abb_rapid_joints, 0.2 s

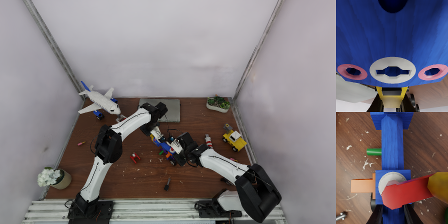R joints 35 77 40 -23 -7 -10, 246 -110 69, 34 37 -86, 74 -68 0, 28. L joints -38 136 123 -75 -16 95, 399 55 72, 20 19 -96, -73 68 -1, 23. Camera -120 -53 896, 63 -1 -78, -1 -100 1
T_ROB_R: MoveAbsJ [34.5,77.3,39.8,-23.1,-6.9,-10.4], vmax, fine, tool0;
T_ROB_R: g_MoveTo 27.8;
T_ROB_L: MoveAbsJ [-38.0,136.0,122.6,-75.2,-16.1,95.5], vmax, fine, tool0;
T_ROB_L: g_MoveTo 23.1;

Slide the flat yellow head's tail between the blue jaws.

T_ROB_R: MoveAbsJ [34.5,77.3,39.8,-23.2,-6.9,-10.4], vmax, fine, tool0;
T_ROB_R: g_MoveTo 13.8;
T_ROB_L: MoveAbsJ [-38.6,135.5,121.7,-74.9,-16.1,94.9], vmax, fine, tool0;
T_ROB_L: g_MoveTo 10.0;
